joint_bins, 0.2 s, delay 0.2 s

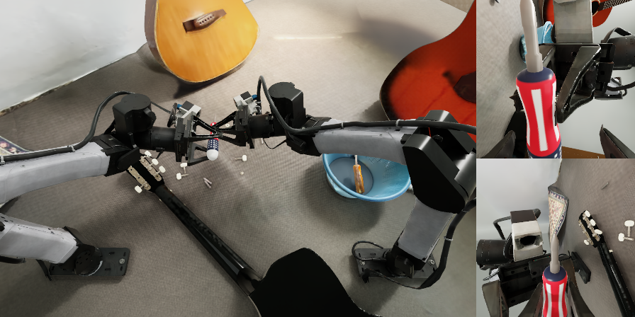R joints 46 111 70 24 -41 81, 286 60 213, 3 98 -21, -4 -21 -98, 23. L joints -35 86 44 24 54 -76, 238 63 224, 0 -98 -19, 2 -19 98, 84. Camera -87 -4 734, 49 2 -87, 1 -100 -2

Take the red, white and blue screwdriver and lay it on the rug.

128 128 128 128 128 128 0 128 128 128 128 128 128 234
